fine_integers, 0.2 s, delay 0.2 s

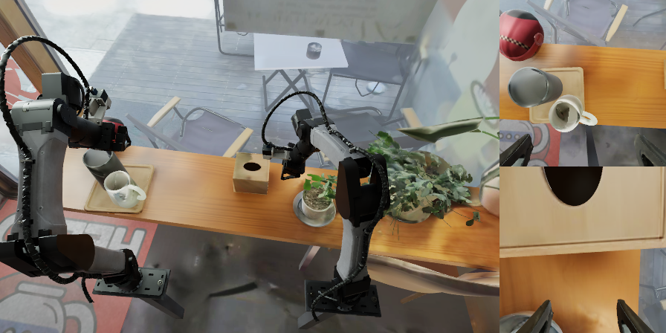R 378 -134 83, 2 34 -94, 100 -8 -1, 59. L 281 352 309, 49 -1 -87, -1 -100 1, 93. Camera -170 -44 888, 57 3 -82, 7 -100 1
37827,-13374,8298,-21156,-19535,-3646,5875,28050,35152,30932,30265,-84,7926,9320

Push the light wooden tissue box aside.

37788,-12518,8062,-20501,-19796,-3675,5806,28048,35151,30933,30265,-84,7926,9320
